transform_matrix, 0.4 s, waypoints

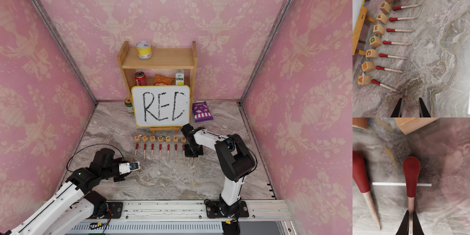R 276 -158 14, 2 0 -100, 0 -100 0, 5. L 171 161 116, 42 -54 -73, -91 -20 -37, 22. Camera -122 -64 874, 63 0 -78, -1 -100 -1
right matrix: 1.000 0.002 0.025 0.276 0.001 -1.000 0.003 -0.158 0.025 -0.003 -1.000 0.014; gripper: 0.005
left matrix: -0.058 -0.907 0.416 0.171 -0.819 -0.195 -0.539 0.161 0.571 -0.372 -0.732 0.116; gripper: 0.022

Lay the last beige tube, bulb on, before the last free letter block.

right matrix: 0.999 0.002 0.032 0.277 0.002 -1.000 -0.005 -0.161 0.032 0.005 -0.999 0.014; gripper: 0.000
left matrix: 0.052 -0.908 0.415 0.166 -0.833 -0.269 -0.484 0.177 0.551 -0.320 -0.770 0.112
